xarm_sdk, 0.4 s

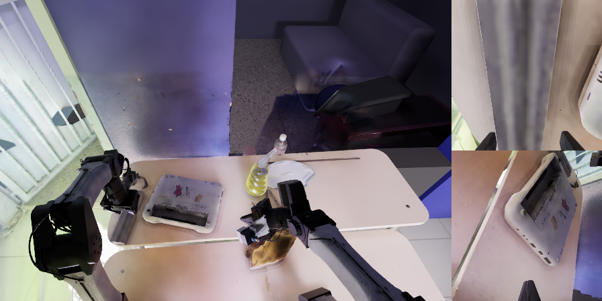R 248 -92 123, 33 72 -61, 66 29 70, 0. L 328 306 47, -3 -1 -100, -11 -99 2, 54. Camera -92 -4 800, 68 -5 -73, -5 -100 2
right.set_servo_cartesian([247.8, -92.1, 122.8, 130.9, -22.3, 137.2])
right.set_gripper_position(0)
left.set_servo_cartesian([328.0, 306.0, 47.1, 179.1, 1.9, -6.5])
left.set_gripper_position(487)

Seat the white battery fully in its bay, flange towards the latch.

right.set_servo_cartesian([247.7, -92.2, 122.8, 131.0, -22.3, 137.2])
left.set_servo_cartesian([331.5, 305.2, 60.5, 179.5, 0.1, -7.8])
left.set_gripper_position(489)
